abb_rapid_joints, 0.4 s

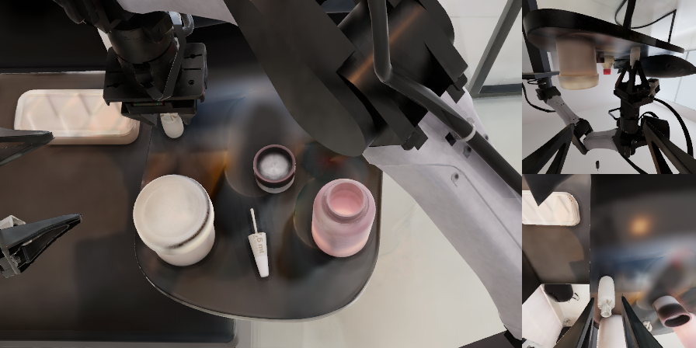R joints 32 143 112 -61 1 50, 396 13 652, -2 -2 -100, -32 -95 2, 32. L joints 14 131 68 -64 78 -53, 323 137 729, 11 -98 -17, 99 11 -1, 91. Camera -5 9 1328, 40 -9 -91, -32 -95 -5
T_ROB_R: MoveAbsJ [31.7,142.8,111.5,-60.8,0.7,49.9], vmax, fine, tool0;
T_ROB_R: g_MoveTo 31.8;
T_ROB_L: MoveAbsJ [14.0,131.3,67.9,-63.7,78.2,-53.0], vmax, fine, tool0;
T_ROB_L: g_MoveTo 90.8;

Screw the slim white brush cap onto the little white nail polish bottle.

T_ROB_R: MoveAbsJ [31.6,142.6,111.4,-60.5,0.7,49.8], vmax, fine, tool0;
T_ROB_R: g_MoveTo 21.5;
T_ROB_L: g_MoveTo 91.8;
